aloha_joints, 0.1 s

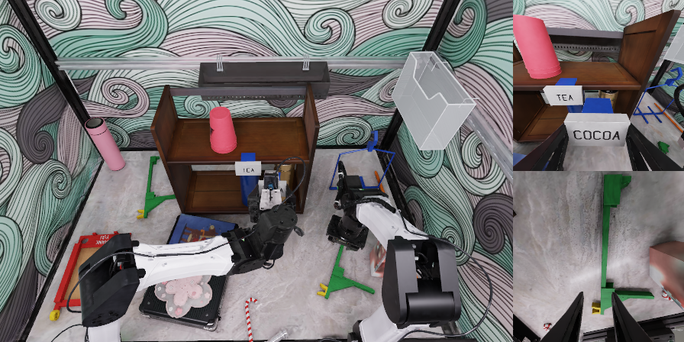R joints 3 91 59 -55 0 27, 276 -295 83, 6 0 -100, -43 -90 -3, 39. L joints -66 110 79 14 -60 -17, 338 -92 267, 99 -7 -14, -7 -100 4, 72. Camera -127 -54 880, 65 0 -76, -1 -100 -1
[-1.150, 1.912, 1.377, 0.239, -1.053, -0.300, 0.73, 0.046, 1.595, 1.030, -0.963, 0.002, 0.465, 0.39]

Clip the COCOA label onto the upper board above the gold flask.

[-1.158, 2.119, 1.537, 0.598, -1.144, -0.010, 0.31, 0.044, 1.595, 1.007, -1.002, 0.005, 0.456, 0.39]
